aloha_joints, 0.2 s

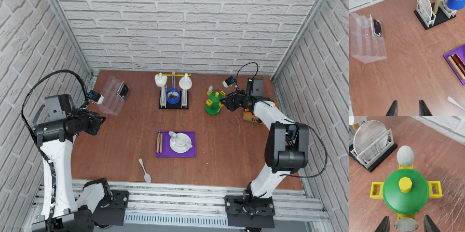R joints 0 100 69 -16 -29 -28, 460 -222 150, 58 49 -65, 63 -77 -1, 40. L joints 18 55 67 -64 25 34, 246 306 280, 66 -24 -71, -40 -91 -7, 24. Camera -150 -5 932, 54 3 -84, 4 -100 -1
[0.311, 0.953, 1.172, -1.120, 0.439, 0.600, 0.26, 0.005, 1.749, 1.209, -0.285, -0.510, -0.481, 0.42]

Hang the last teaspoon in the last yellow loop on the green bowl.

[0.195, 0.926, 1.033, -1.183, 0.431, 1.104, 0.26, -0.043, 1.630, 1.186, -0.421, -0.538, -0.525, 0.43]
